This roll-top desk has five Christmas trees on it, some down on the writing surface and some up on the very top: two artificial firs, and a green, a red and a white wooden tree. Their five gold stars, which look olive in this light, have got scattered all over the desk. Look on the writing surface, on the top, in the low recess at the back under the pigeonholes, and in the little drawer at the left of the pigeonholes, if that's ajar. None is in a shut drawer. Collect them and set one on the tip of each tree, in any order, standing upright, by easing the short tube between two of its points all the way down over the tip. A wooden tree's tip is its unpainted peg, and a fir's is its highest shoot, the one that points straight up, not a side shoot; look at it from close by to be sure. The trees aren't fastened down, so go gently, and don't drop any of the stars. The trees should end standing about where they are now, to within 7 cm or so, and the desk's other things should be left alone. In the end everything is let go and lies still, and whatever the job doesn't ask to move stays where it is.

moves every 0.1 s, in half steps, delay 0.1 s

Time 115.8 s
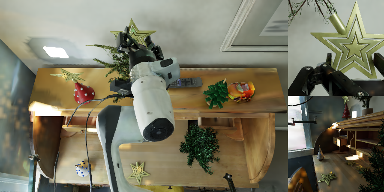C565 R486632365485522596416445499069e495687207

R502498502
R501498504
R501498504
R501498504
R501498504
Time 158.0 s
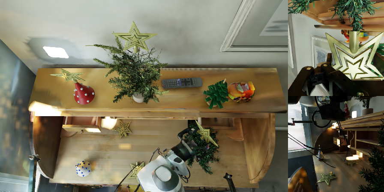C565 R556739311582513556443500582068e500680167

R503502504
R501502504
R501502504
R499500504
R499498504
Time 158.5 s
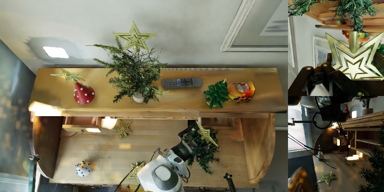C565 R556740311582512556444501583068e500680168

R499496504
R499494504
R499496504
R502496502
hold
hold
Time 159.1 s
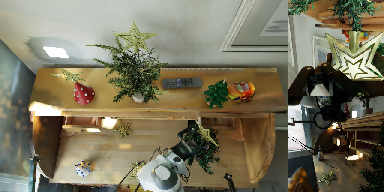C565 R556739311582512556444500583068e500680169

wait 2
R502512500
R502520500
R502526500
R502520498
R502520496
R501518496
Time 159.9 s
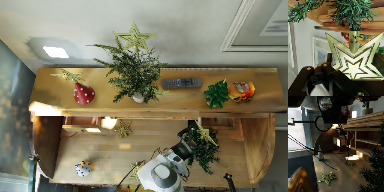C565 R556742312582512556444501583068e500680171

R501520496
R499522494
R499520494
R499514492
R499510492
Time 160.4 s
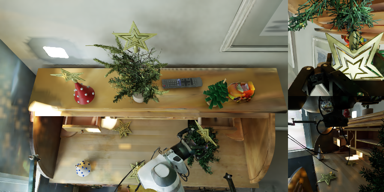C565 R557744312582512555444501583068e500680172

R497510492
R497510492
R497510492
R497510492
R497510492
R499510492
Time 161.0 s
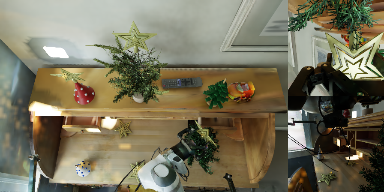C565 R556744312582511556444501583068e500680172

R499510492
R499510494
R499510494
R499510496
R501510496
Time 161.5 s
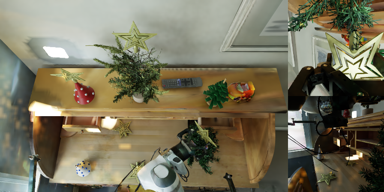C565 R556744312582511556444500583068e500680172

R500510498
R500510498
R500510500
R500510500
R500510500
R500510500
R500510500
R500506500
R500500500
R500500500498500502516
R500500500498500502516
R500500500498500502516
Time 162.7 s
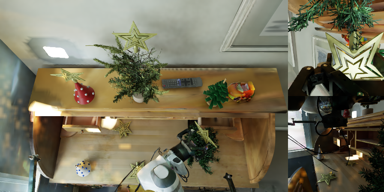C565 R556745311582511556444501583074e500680172

R500496502500500502509
R501484506
R503480508
R503480508
R503484506
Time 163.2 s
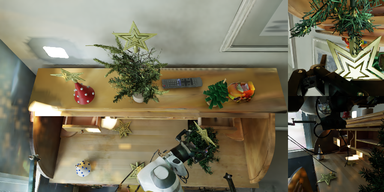C565 R556746311582512556444501583083e500680171

R501490504
hold
hold
R493500495
R485500490
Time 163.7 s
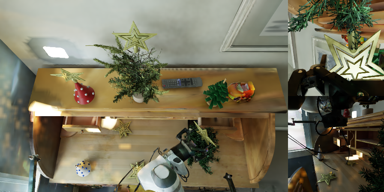C565 R556744311582512556444499583083e500680171

R472498482
R461498473
R452498466
R449498459
R440504464492498497500
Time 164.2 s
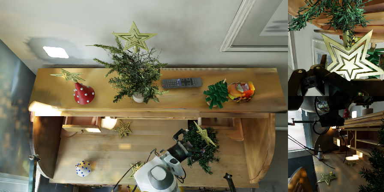C565 R550744310581514556443499582083e499680168

R433512469488494498500
R424522480480490499500
R416532491473486503500
R432530495477488503500
R433536503475486505500
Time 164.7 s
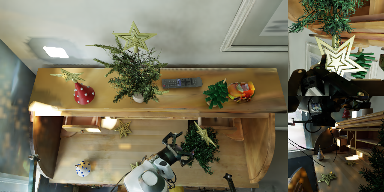C565 R537748308577522559438507578083e499680165

R431542507471484504500
R430540509471484504500
R426540515469482504500
R421542520467482506500
R426542523469484506500
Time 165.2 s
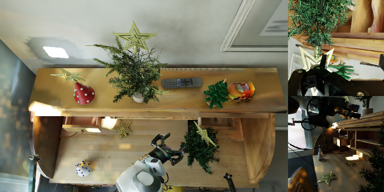C565 R524755310569537562429516569083e499680165

R426546527469484506500
R423552530467482506500
R430552529469484504500
R428556529469482504500
R426562529467480504500
